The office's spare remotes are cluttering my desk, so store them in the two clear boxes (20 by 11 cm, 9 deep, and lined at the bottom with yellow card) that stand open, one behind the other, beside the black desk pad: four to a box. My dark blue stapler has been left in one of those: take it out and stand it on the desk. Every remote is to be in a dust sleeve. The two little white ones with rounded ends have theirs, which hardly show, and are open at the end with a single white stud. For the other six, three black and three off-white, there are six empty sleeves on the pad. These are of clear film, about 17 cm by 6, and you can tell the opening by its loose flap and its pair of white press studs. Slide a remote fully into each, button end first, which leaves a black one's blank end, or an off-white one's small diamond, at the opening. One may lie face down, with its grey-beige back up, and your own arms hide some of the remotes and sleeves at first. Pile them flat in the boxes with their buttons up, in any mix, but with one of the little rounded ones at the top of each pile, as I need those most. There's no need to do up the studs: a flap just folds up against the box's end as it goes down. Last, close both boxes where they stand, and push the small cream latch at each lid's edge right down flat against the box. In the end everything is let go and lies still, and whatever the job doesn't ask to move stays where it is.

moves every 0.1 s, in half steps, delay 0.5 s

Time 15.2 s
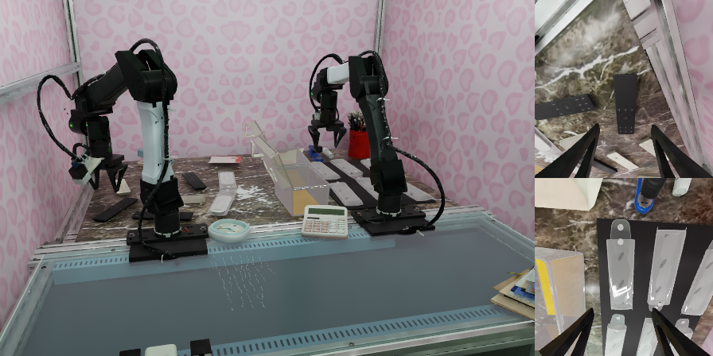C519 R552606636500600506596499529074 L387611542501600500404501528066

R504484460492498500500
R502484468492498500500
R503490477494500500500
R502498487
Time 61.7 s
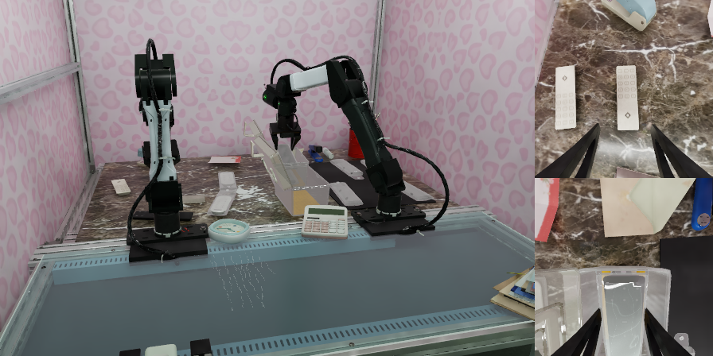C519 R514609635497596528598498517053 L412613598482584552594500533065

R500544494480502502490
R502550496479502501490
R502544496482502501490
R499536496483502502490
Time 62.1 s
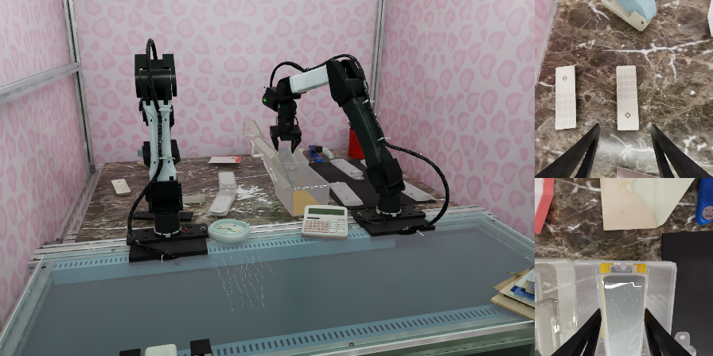C519 R514610634498596526598498518053 L412613598482584552594500533065

R499528496486502503490
R500522494489502503490
R502512493490500501490
R502510493493500501490
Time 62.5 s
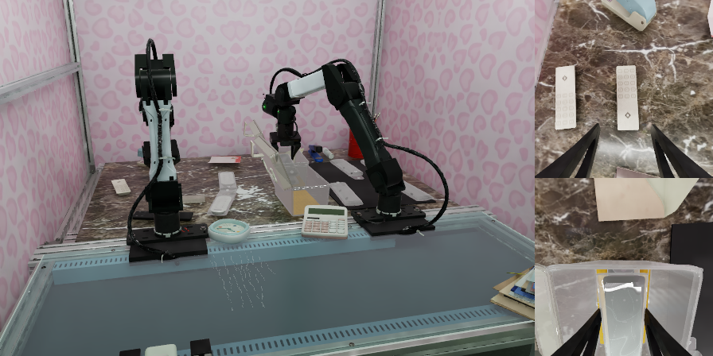C519 R514618634499598518599498517053 L412613598482584552594500533065

R503510492493500501514
R504510490493500501508
R504510490493500501506
R503510492493500501500
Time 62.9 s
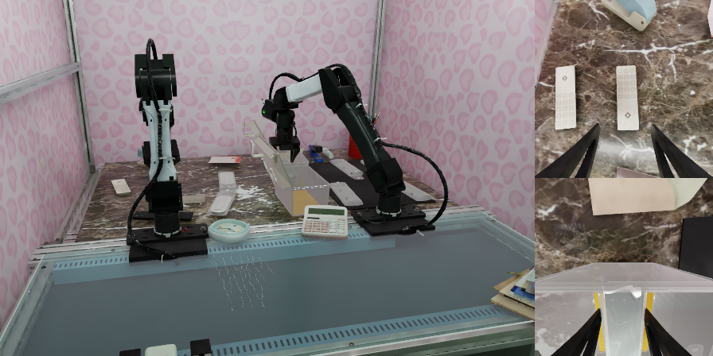C519 R514621635499599515599498517053 L412613598482584552594500533065

R503510492494500500500
R503510492
R504508493
R507498490496502498500
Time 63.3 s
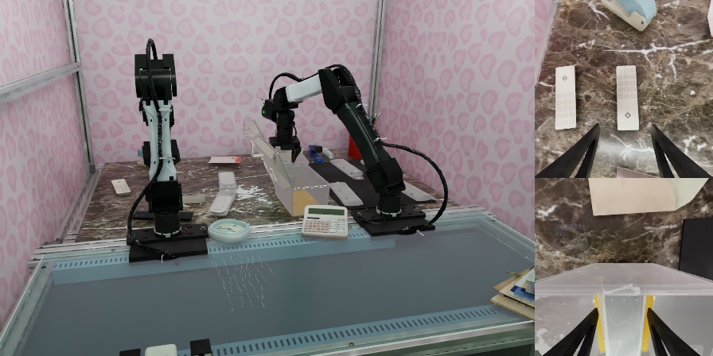C519 R514621635499599515599499517060 L412613598482584552594500533065

R510492487494502497500
R512476486493500496500
R510460487494500494500
R510428487494500494500
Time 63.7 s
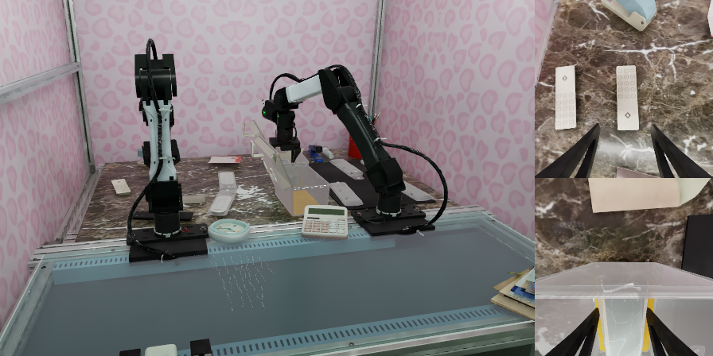C519 R513621634498599513599500517060 L412613598482584552594500533065

R514410483493500493500
R517396495497496497514
R520392506500492500514
R551420542504488502508
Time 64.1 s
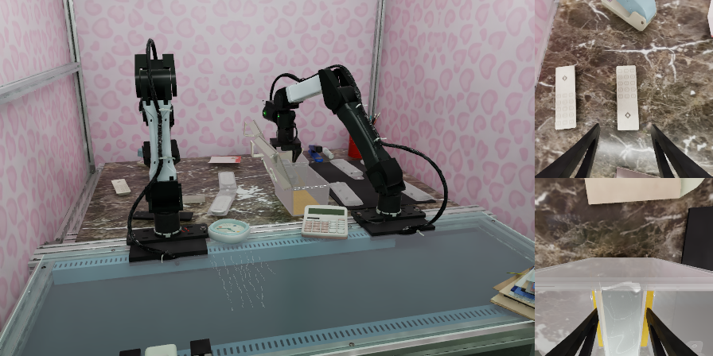C519 R515620633500599510599499517060 L412613598482584552594500533065

R585450571508484503500
R626492582504484499500
R644512584503484497500
R644524575504482499500
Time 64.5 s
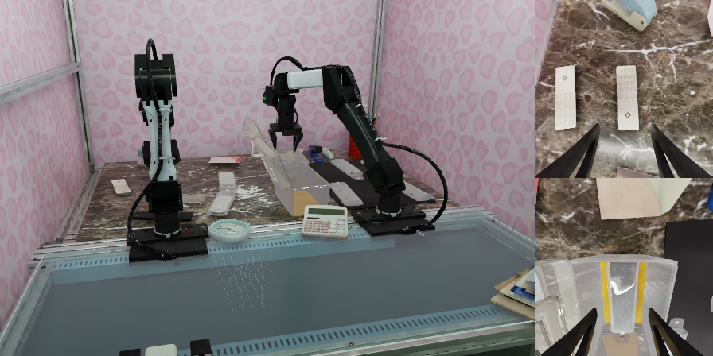C519 R515603634498599512598500518073 L412613598482584552594500533065

R639530567506478500500
R635536557507478502500
R635532557511480503500
R608532538507488502500
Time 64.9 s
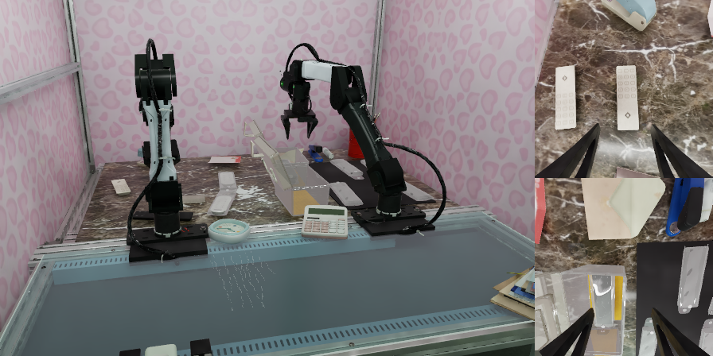C519 R534599647497599514598500520074 L412613598482584552594500533065

R583528520504494502500
R537512509504494502500
R501504504504492502500
R487492507507492502500
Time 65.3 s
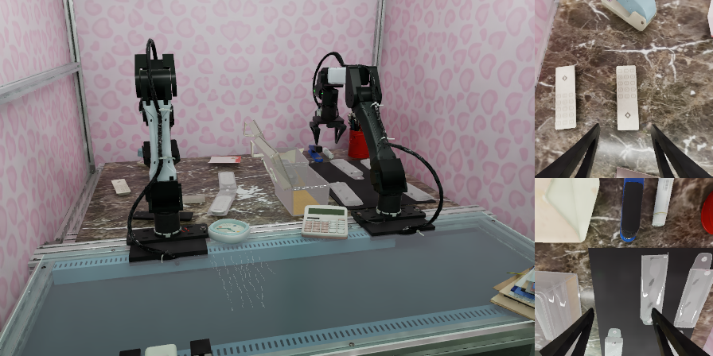C519 R560608655498600510597500524074 L412613598482584552594500533065

R487490507507496502500
R487490504504496502500
R486488503504496502500
R489486503
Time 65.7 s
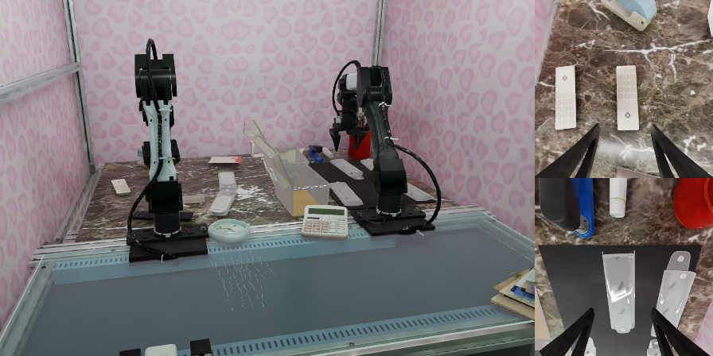C519 R573613657498600509597500524074 L412613598482584552594500533065

R491488503
R497488503
R500488503
R501488501
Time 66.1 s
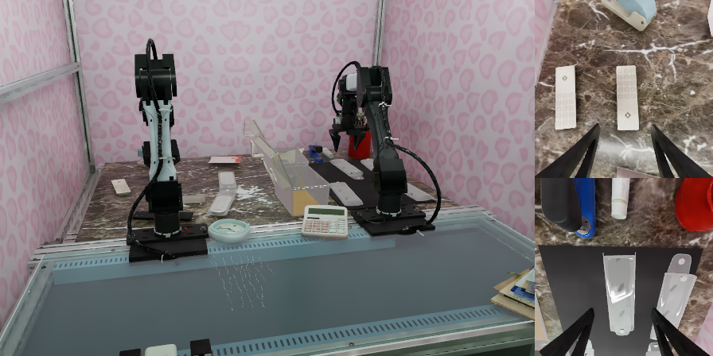C519 R572613657498600510597500526074 L412613598482584552594500533065

R501488501
R501488501
R501490501
R501490501
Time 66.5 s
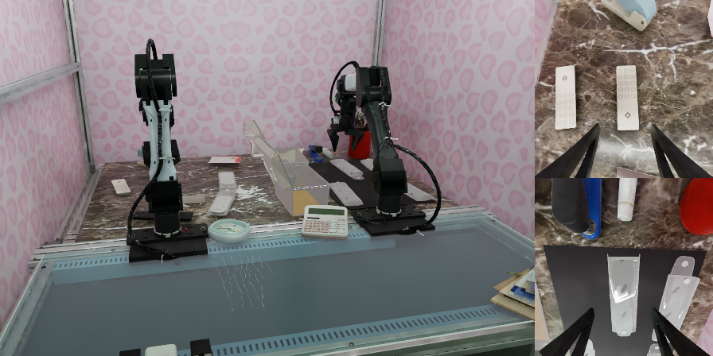C519 R571613658497599510596500527074 L412613598482584552594500533065

R501494501
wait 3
R494514514507500502500 L498506516506498500500
R488526528513498502500 L498512530510496502500
R487554527510498502500 L498538538510494502500
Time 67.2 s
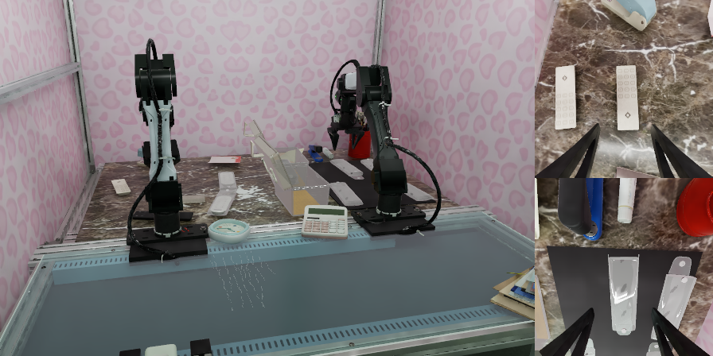C519 R571612658497599511596500527074 L412613598482584552594500533065

R485572519507498502500 L499566542506492500500
R487576510501498501500 L497578531500494500500
R491572503497498500500 L495572524
R493558501 L490546518501496501500
R496558496494500500500 L487532518503494503500
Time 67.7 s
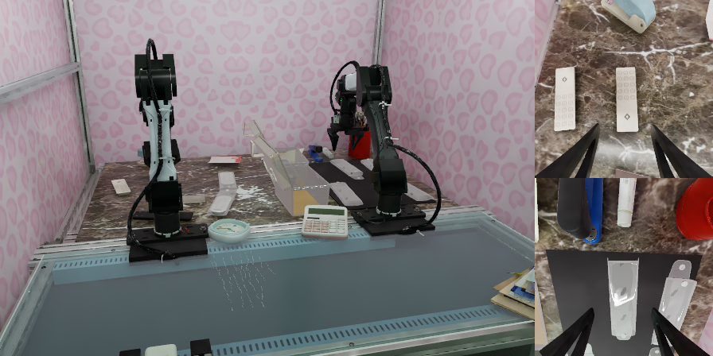C519 R570614660496599515596499527074 L412613601481582554594499534065

R496554493492500500500 L488522514
R494544494492500500500 L490518510
R496542496492500500500 L490514507
R496542493492500500500 L491516505
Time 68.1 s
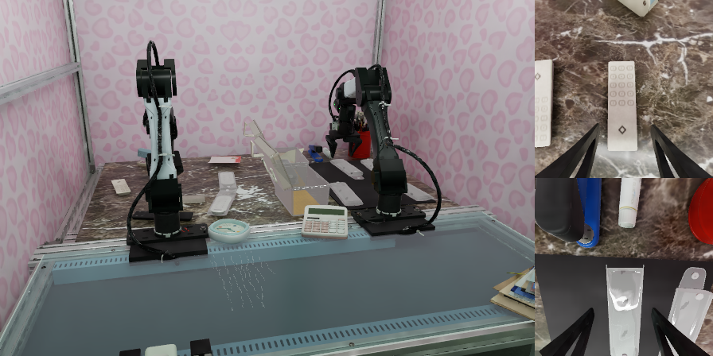C519 R569620661496598517596499528074 L413625602482584551594499535065

R496542493492500500500 L493516504
R496542493492500500500 L491516503
R497540494493500498500 L491516503
R497530494493500498500 L493514501
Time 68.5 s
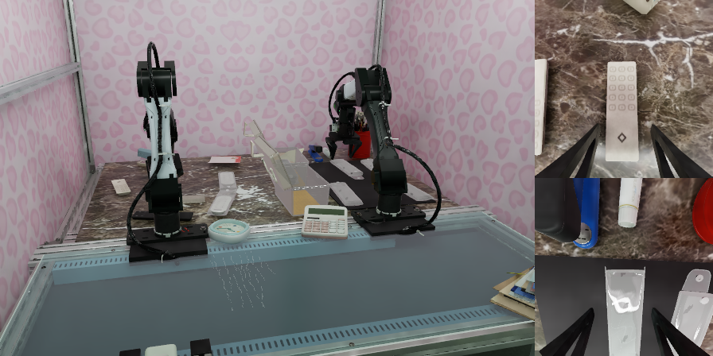C519 R569622660496599517596499528074 L412626603481583552593499536065

R499514496 L496508501
R500504497
hold
hold
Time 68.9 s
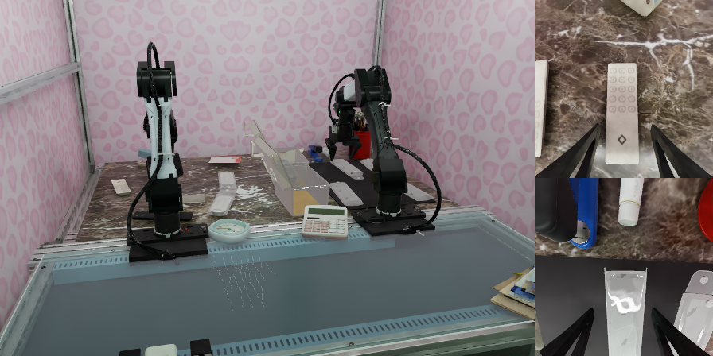C519 R569625660496599515596500528074 L412627604480583552593499536065

hold
hold
hold
hold
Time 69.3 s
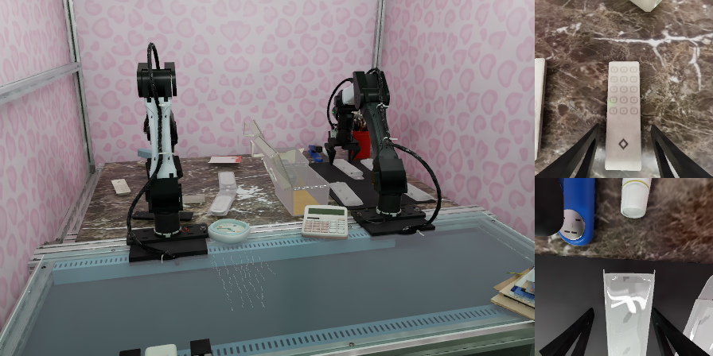C519 R569627660496599513596500528074 L411628604479583552593500537065

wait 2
R501498499500500500460 L500500500499502499460
R501498499500500500460 L500500500499502499460
R500498500500500500460 L501500499499502499460
R501498501500500500460 L503500500499502499460
R501498501500500500460 L503500500499502499460
R501498501500500500460 L503500500499502499460
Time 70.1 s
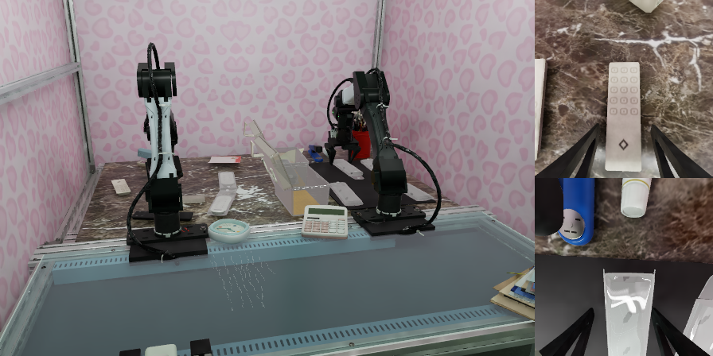C519 R569627660496599513596500528055 L411628604479583552593500537046

R500482492497502500490 L510490490493502498490
R502468482493506498490 L516480479486504497490
R485424473496522501490 L526434475484508498490
R470384468500536503490 L537390472487510498490
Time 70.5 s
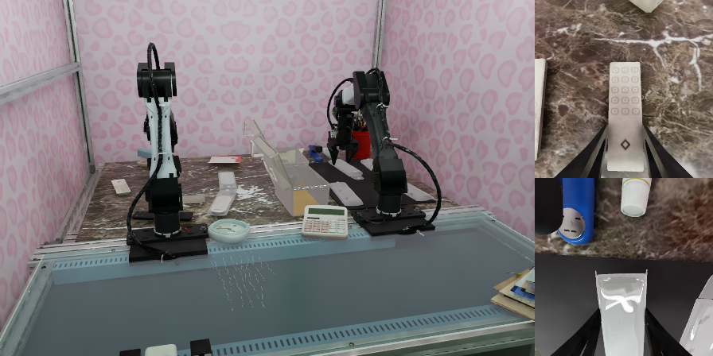C519 R569627660496599513596500528053 L411628604479583552593500537043

R442354456504552507490 L560350481494518503490
R422332447510564507490 L574326493501524504490
R412338429510576510490 L592334486500530506490
R413356415507582510490 L601352470493534507490
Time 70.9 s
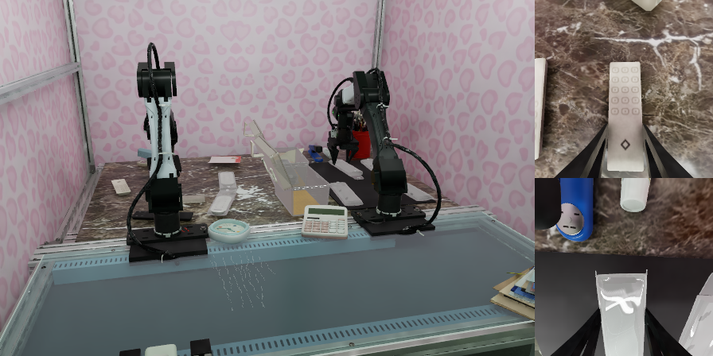C519 R569626657496600509597501525053 L412627602481586548593500537043

R420378399501590510490 L611374449489538508490
R429392391498594510490 L613382439487540510490
R436400381497598511490 L615390426488544511490
R443404374497600511490 L616394419487546512490
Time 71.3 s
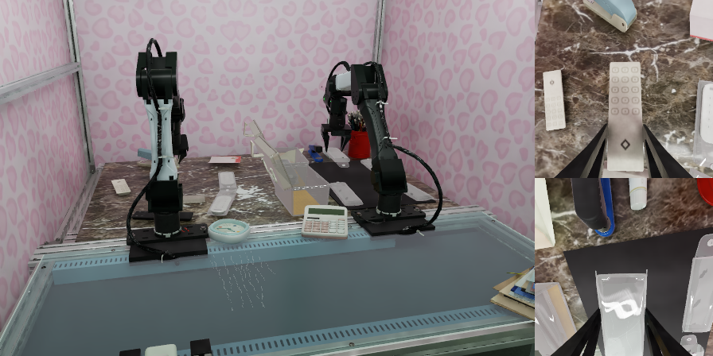C519 R556607650496599511600504500053 L424603603486585550597501525043

R463422397500574508490 L615408409488550514490
R478442425503550506490 L614418402488552517490
R495466455503530503490 L613436395487556518490
R503480475503518500490 L611446393488558520490
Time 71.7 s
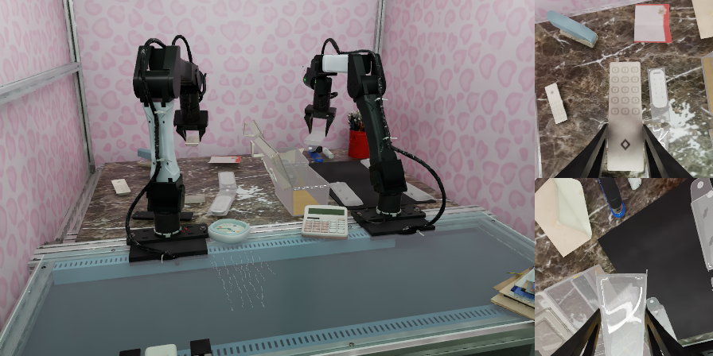C519 R540590634495599512592509462053 L445585598497588548600503501043

R507484487504512499490 L614464405491558520490
R509484495506506500490 L616484416492558521490
R509484495507504499490 L599500455494542517490
R509484497507502499490 L579506488497528514490
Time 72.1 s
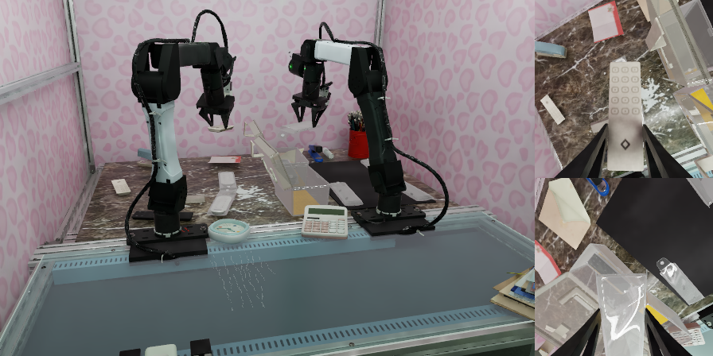C519 R532580620494599512578512439053 L468574585506591541595508469043

R509482497507502499490 L542498515503510509490
R509482497507500499490 L518488527506500503490
R507484499506500500490 L500482520507498502490
R504490499 L495478513508498500490
